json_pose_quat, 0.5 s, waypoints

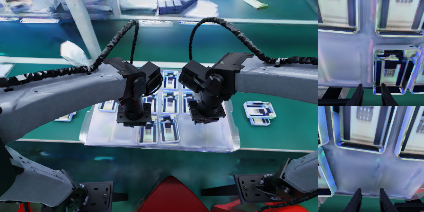R 211 -100 80, -2 -2 -100, 6 -100 2, 28. L 210 122 77, -2 1 -100, -2 -100 -1, 29. Camera -11 62 566, 51 -3 -86, -5 -100 1
{"right": {"position": [0.211, -0.100, 0.080], "rotation": [0.009, 0.999, 0.029, -0.012], "gripper": 0.028}, "left": {"position": [0.210, 0.122, 0.077], "rotation": [0.003, -1.000, 0.011, 0.010], "gripper": 0.029}}

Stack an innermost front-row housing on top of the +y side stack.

{"right": {"position": [0.212, -0.091, 0.089], "rotation": [0.001, 0.999, 0.034, -0.007], "gripper": 0.029}, "left": {"position": [0.210, 0.119, 0.089], "rotation": [0.003, -1.000, 0.006, 0.005], "gripper": 0.030}}
